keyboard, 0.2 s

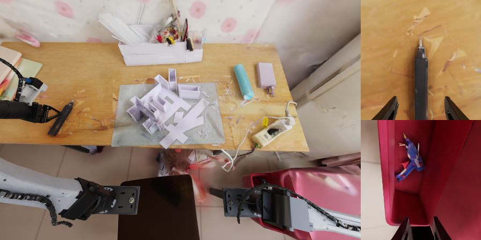R 491 905 -109, 27 96 -4, 94 -26 23, 33. L -512 499 256, 12 91 40, 97 -2 -25, 63. Camera 1291, -1 92 40, 100 1 0

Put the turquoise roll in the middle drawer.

R> a5 r45 s1 i1 e2 j4 x1
